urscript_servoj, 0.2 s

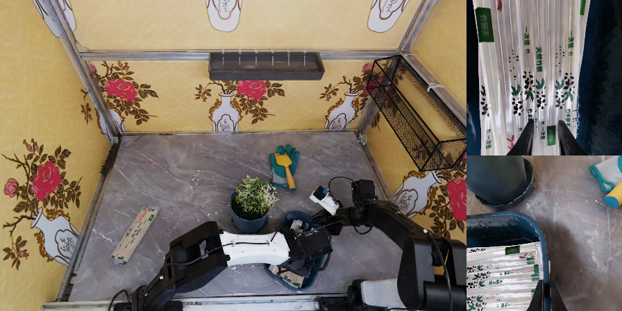R joints -7 79 38 -33 -40 -51, 263 -232 66, 31 61 -73, 79 -59 -16, 6. L joints -76 122 90 -40 -6 -45, 130 -149 30, 16 -26 -95, -51 -85 14, 27. Camera -137 62 882, 65 -2 -76, -3 -100 0
servoj([-0.1246, 1.3766, 0.6625, -0.5728, -0.7025, -0.8980]) # right
rq_move(240) # right
servoj([-1.3297, 2.1255, 1.5662, -0.7037, -0.0978, -0.7889]) # left
rq_move(181) # left

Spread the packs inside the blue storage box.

servoj([-0.1202, 1.3836, 0.6646, -0.5893, -0.6848, -0.8837]) # right
rq_move(255) # right
servoj([-1.3288, 2.1301, 1.5640, -0.7393, -0.1107, -0.7911]) # left
